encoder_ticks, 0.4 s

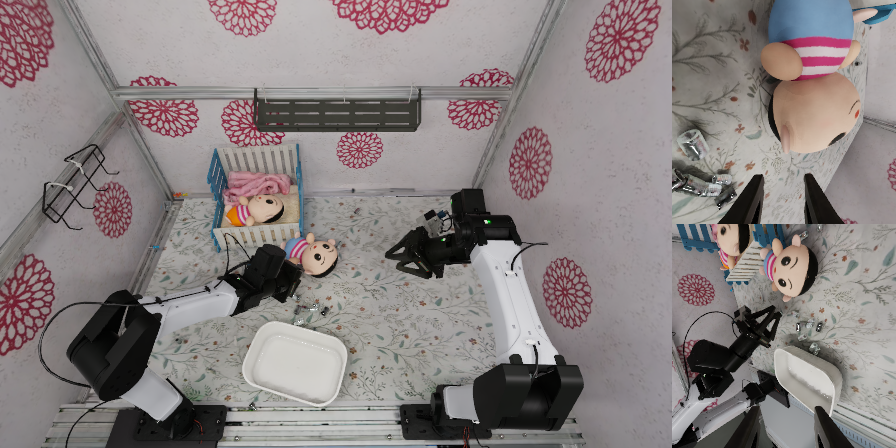R joints -2 79 83 -75 -46 24, 273 -193 281, 25 71 -65, -19 -63 -76, 40. L joints -36 93 50 -1 0 -94, 343 49 99, 58 -42 -70, 59 -38 72, 29. Camera -129 -67 889, 64 1 -77, 0 -100 -2
2024,2952,2990,1194,1524,2322,40,1635,3111,2613,2038,2047,982,29

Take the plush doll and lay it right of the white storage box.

2024,2952,2990,1194,1524,2322,39,1624,3112,2617,2030,1996,957,30
